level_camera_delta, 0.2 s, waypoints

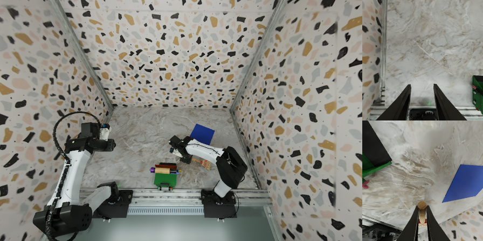R 78 803 353, 20 96 20, 30 -25 92, 14. L -387 674 366, 0 87 48, 100 -1 1, 43. Camera 872, 3 76 64, 100 -4 0

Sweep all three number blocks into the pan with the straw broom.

R518508489489484495486 L500500500500500500501
